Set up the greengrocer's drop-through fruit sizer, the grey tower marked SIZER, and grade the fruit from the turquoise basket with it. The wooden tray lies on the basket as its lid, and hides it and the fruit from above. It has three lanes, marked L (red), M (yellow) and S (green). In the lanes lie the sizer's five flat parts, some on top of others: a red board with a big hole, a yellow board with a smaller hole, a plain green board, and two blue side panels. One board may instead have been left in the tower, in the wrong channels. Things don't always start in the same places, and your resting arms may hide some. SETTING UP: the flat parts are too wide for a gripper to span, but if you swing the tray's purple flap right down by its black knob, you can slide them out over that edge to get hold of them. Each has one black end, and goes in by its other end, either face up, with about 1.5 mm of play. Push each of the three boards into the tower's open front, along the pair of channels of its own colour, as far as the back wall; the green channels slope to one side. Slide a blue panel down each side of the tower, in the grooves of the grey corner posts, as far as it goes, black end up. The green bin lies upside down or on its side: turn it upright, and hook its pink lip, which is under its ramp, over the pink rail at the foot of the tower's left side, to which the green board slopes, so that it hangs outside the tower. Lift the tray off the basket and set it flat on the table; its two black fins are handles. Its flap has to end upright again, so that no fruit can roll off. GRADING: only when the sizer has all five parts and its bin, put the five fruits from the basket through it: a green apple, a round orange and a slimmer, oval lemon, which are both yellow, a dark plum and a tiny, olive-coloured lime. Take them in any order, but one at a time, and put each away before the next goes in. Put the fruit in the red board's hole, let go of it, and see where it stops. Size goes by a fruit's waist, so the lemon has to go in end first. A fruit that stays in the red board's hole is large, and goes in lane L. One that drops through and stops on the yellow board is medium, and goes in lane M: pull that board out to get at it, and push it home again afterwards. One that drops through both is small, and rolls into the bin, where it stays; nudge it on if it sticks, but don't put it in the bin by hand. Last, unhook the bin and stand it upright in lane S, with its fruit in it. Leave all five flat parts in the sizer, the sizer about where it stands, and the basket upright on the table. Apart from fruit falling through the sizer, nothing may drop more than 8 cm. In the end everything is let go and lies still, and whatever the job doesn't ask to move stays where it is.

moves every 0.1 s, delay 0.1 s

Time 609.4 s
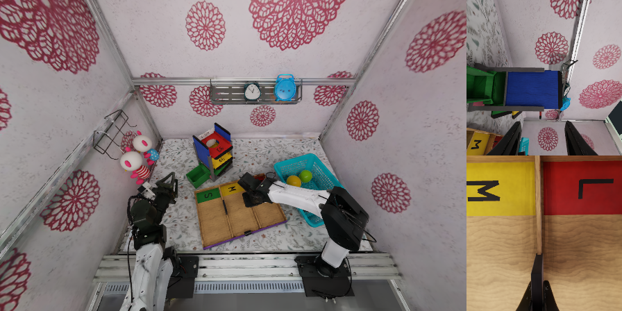C550 R527693334489596527595502530009 L443645339519500598500400500050

R505508495498499497492
R505508496498500497492
R503504497499500498540 L507502510
R501501499500500500540 L514504520
R501500499500500500535 L523505528
R502497500500500499508 L523503531503497500500
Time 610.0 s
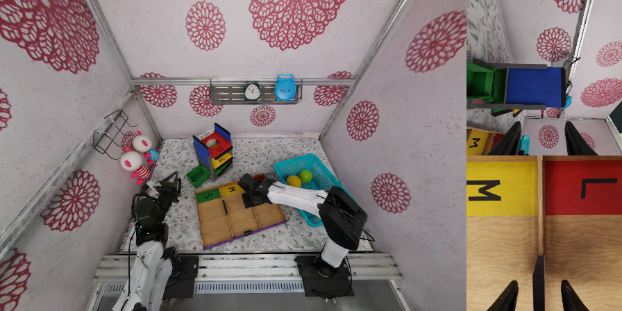C550 R527694334488595527595503531049 L448648342522503597500400504050

R504497499 L518492527507494501500
R505498498 L518486524510493501500
R505498498 L521485522511493500500
R505498498 L523490520509494499500
R505488498 L524495516508494499500
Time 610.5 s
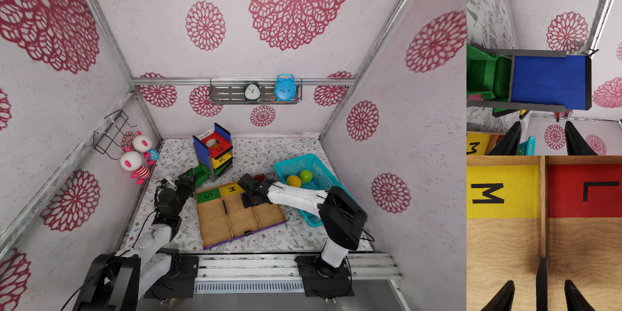C550 R526694334487595528595504531055 L459654351524507597501400507050

R505478498 L526496513508493498500
R503470500 L526498510508494498500
R501457502 L526501506507494497500
R502447502 L524502503507494497500
R503442501 L525503501507494497500
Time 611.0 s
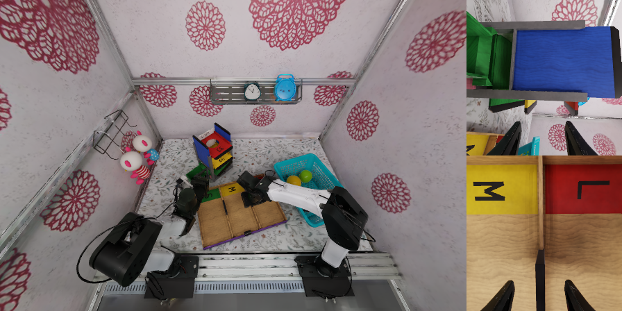C550 R527689333490596525595501531055 L475661355523506597503400506050

R514444498501497501521 L519508509506494497500
R526451495499494500521 L512513518505494497500
R534458492497492499511 L507515522505495497500
R541466494497489500500 L503506514504496497500
R543473493497486500500 L500497506505498497500
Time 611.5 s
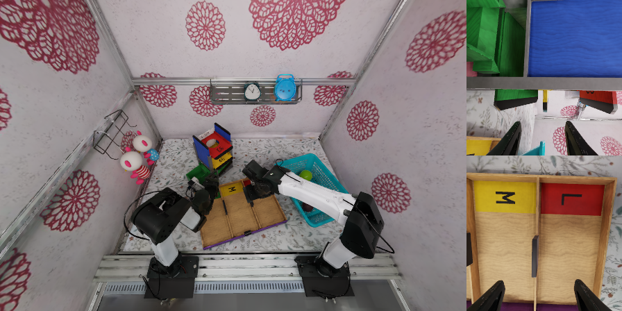C550 R532673333488596525593502535076 L484670360520505598504400505050

R546479491496484501500 L498491501504498497500
R534487489496487500500 L498495500503499498500
R533492488496486500500
R535493488496485500500
R543492487496484501500
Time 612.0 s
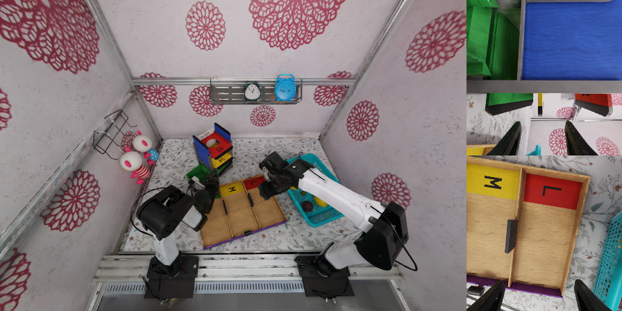C550 R545667333485597521589504546076 L484668361519501598501400501050

R533490491498488501500 L499503500
R531491489498487501500 L500503500
R533494488497486501500 L500502500
R542496487496486502500 L500502500
R533496490497490501500
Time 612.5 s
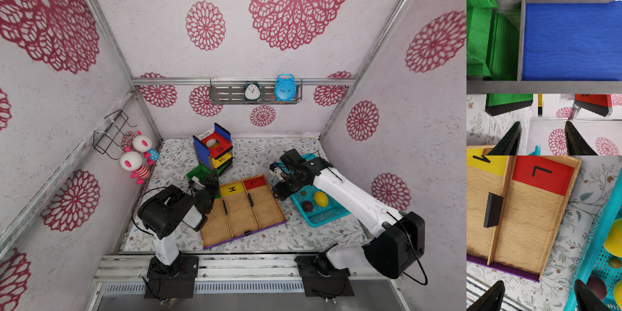C550 R559666332483597514581506558076 L484668361519500598501400500050

R530496488498488502500
R531497487497487502500
R540498487497487502500
R531497489498490502500
R528498487498488502500
